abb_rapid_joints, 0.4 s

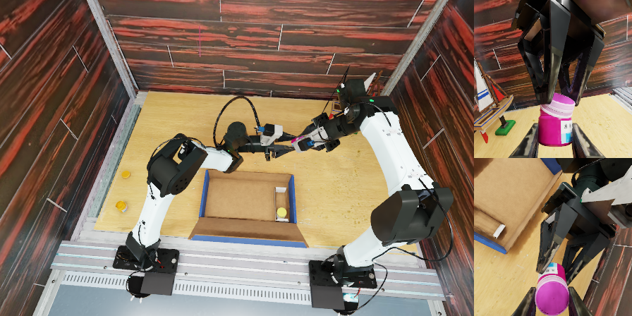R joints 8 92 94 -71 -33 -118, 332 -161 256, 20 58 -79, 68 50 53, 31. L joints -39 126 73 68 51 1, 342 -136 226, -2 -99 16, -98 -2 -21, 31. Camera -159 16 883, 55 3 -84, 7 -100 1
T_ROB_R: MoveAbsJ [8.2,92.3,93.7,-71.3,-33.1,-117.5], vmax, fine, tool0;
T_ROB_R: g_MoveTo 30.9;
T_ROB_L: MoveAbsJ [-38.7,126.0,72.7,68.3,51.4,1.1], vmax, fine, tool0;
T_ROB_L: g_MoveTo 31.2;

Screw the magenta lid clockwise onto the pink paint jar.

T_ROB_R: MoveAbsJ [6.3,91.8,97.0,-75.0,-33.6,-116.9], vmax, fine, tool0;
T_ROB_R: g_MoveTo 19.4;
T_ROB_L: MoveAbsJ [-38.6,126.2,73.2,67.5,52.2,0.9], vmax, fine, tool0;
T_ROB_L: g_MoveTo 19.1;
